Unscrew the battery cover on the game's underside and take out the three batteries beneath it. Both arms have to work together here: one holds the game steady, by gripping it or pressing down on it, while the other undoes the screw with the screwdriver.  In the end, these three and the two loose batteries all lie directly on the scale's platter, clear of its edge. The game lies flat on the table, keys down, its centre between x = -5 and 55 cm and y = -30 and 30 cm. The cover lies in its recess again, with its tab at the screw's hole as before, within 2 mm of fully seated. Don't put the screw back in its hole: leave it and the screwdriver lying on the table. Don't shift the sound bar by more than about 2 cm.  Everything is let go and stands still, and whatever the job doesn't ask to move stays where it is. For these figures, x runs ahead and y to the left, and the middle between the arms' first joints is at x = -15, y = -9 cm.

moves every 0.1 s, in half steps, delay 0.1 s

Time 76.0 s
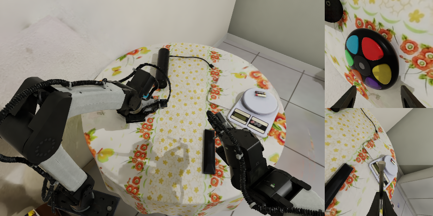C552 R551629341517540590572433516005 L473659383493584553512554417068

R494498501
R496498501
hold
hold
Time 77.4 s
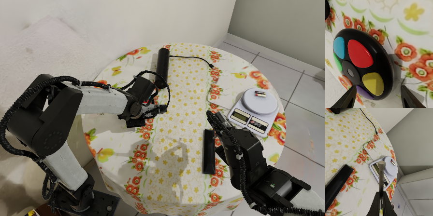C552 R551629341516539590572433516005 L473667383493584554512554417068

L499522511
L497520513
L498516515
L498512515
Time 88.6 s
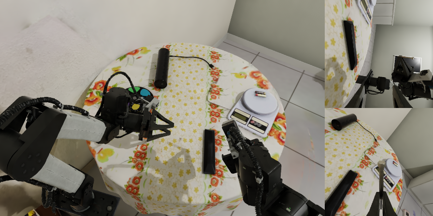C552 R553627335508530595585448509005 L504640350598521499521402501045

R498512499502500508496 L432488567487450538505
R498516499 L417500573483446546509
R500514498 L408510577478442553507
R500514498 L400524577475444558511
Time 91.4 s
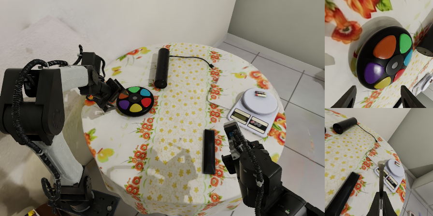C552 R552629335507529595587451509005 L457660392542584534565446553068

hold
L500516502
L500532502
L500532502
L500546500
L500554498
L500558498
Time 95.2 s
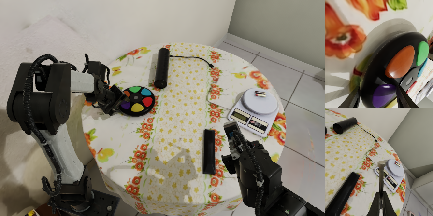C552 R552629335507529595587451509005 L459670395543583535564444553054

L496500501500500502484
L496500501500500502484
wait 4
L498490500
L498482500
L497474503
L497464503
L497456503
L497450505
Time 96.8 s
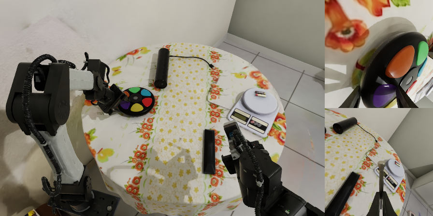C552 R552629335507529595586451509005 L459669393542585531565447555053

L500460515510500499490
L500460515512500499490
L500462516512500499490
L501466520514500499490
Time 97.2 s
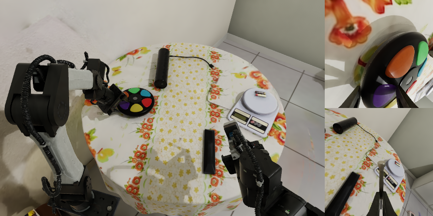C552 R552629335507529595586451509005 L458667392542586530565449556053

L503474520512500497490
L502484518510500498490
L503492514506500499490
L503494512
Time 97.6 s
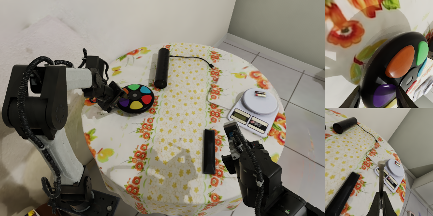C552 R552629335507529595586451509005 L458664393542585533565447555053

L503494512
L502496510
L501498506
L501500504
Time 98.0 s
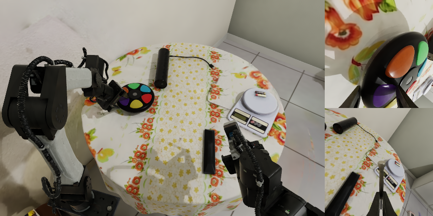C552 R552629335507529595586451509005 L458664394542584534565446554053

hold
hold
hold
hold
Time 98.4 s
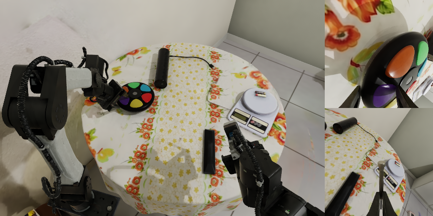C552 R552629335507529595586451509005 L458664395542584535565445553053

L501478498500502498490
L503454497500502500490
L507446494506510507490
L511448487511518512490
L515466480513524519490
L514480476515528525490
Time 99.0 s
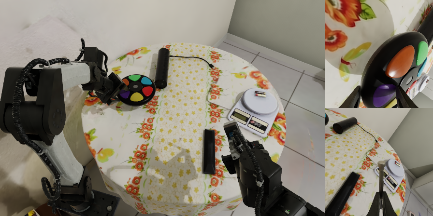C552 R552629335507529595586451509005 L460655397543581539567442546053

L509486479516530529490
L505486480519530532490
L503486481521530534490
L505488480521530536490
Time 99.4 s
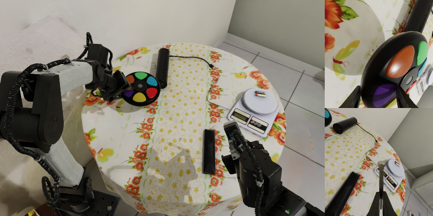C552 R552629335507529595586451509005 L464649396540581543580446527053

L502490483527534543490
L500494485531536548490
L498494490537540555490
L496490499541542558490
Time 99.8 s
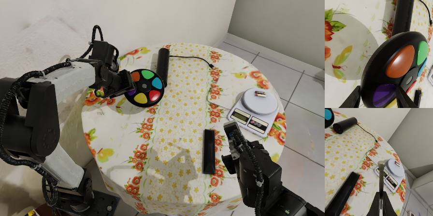C552 R552629335507529595586451509005 L467645394536580547590456506053

L496482507549544562490
L495474514554544565490
L501472512555542564490
L505470511555538560490
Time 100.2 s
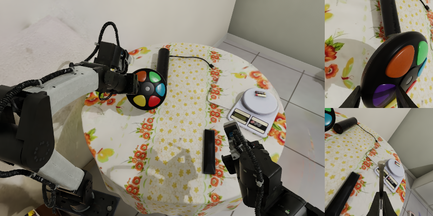C552 R552629335507529595586451509005 L471640394529576558595485473053

L508468508554534559490
L510466508554532557490
L511464510554530559490
L511462510556528558490
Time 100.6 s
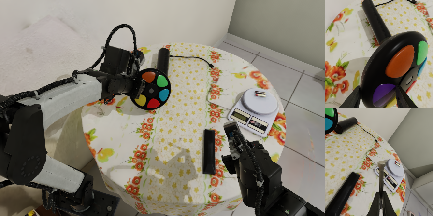C552 R552629335507529595586451509005 L476637393527569567588511453053

L511460510558524558490
L511458510557522556490
L511456510559518555490
L513454509561516553490
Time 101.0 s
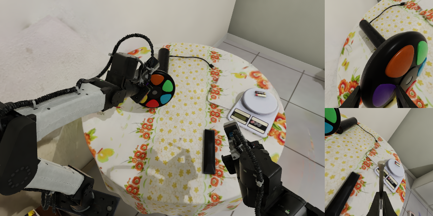C552 R552629335507529595586451509005 L482632391526557578568547443053

L514456505560514551490
L515458502558512549490
L515458500557508547490
L512458499559506545490
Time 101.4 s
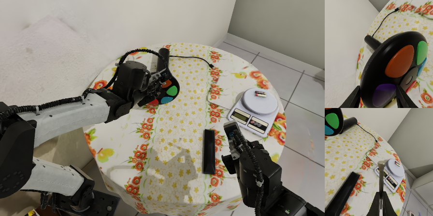C552 R552629335507529595586451509005 L489630389527544585545573448053

L510460499558502543490
L508462500558498541490
L508464500555494540490
L508472500551492539490
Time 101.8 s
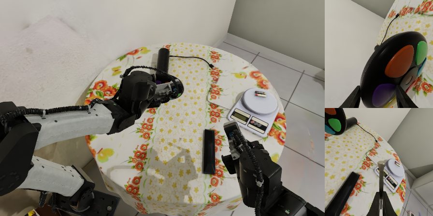C552 R552629335507529595586451509005 L495626387529529591524590464053

L504484501547490538490
L500486500544486534490
L496500499534482529490
L493512496526480522490
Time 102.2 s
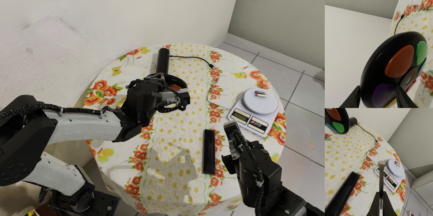C552 R552629335507529595586451509005 L499626386529518594507597479053

L506520492518482514490
L520528489511484510490
L530520488510488499490
L531506492513490493490
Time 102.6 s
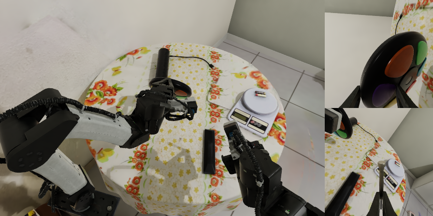C552 R552629335507529595586451509005 L506631382528516595497599484053

L525498500515490486490
L521494503516490482490
L507518504512488489490
L493540506507486496490
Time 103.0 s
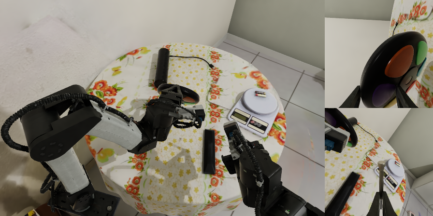C552 R552629335507529595586451509005 L512635381531513594499599487053

L483554506501484504490
L476560504498484509490
L474540503500486506490
L473524501502486501490
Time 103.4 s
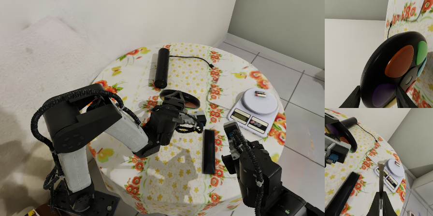C552 R552629335507529595586451509005 L513643382530516594496599485053

L473512501504486499490
L473510501504486499490
L473514501502486501490
L473516501502486501490
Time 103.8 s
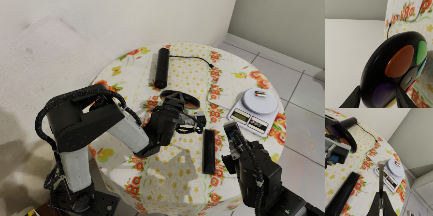C552 R552629335507529595586451509005 L513643382530515594496599485053

L475514498502488501490
L481508499500492502490
L487504499500494502490
L494502501
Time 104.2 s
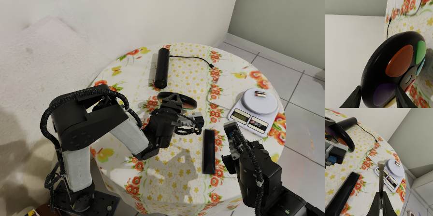C552 R552629335507529595586451509005 L510644382525514596498599487038

L498504500
L500510500497502505500
L502510500497502505500
L502510500497502505500
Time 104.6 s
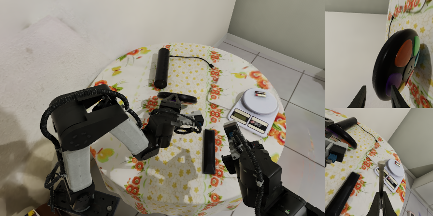C552 R552629335507530595586451509005 L510643382524512596498599488038

L502510500497502505500
L502510500497502505500
L502510500
L502510500
L502508500
L502506500
hold
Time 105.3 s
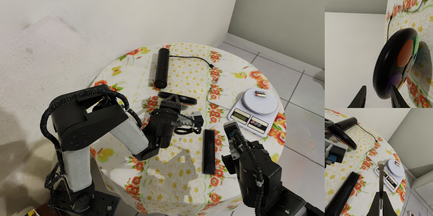C552 R552629335507530595586451509005 L510644382524514596497599487038

hold
hold
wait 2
L497506497498502500506
L494512493498506500506
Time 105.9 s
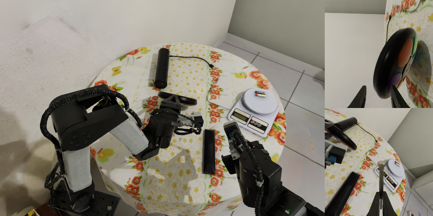C552 R552629335507530595586451509005 L510645382524514596496599486039

L491520490494506501508
L490524486494506500505
L493522487492504500507
L495524487491502498505
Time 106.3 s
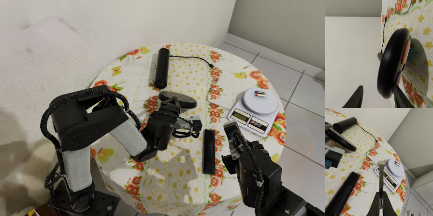C552 R552629335507530595586451509005 L509648380527518595493598483049

L497528486489500497505
L495534487485500498500
L493540487484500500500
L495544487482500501500
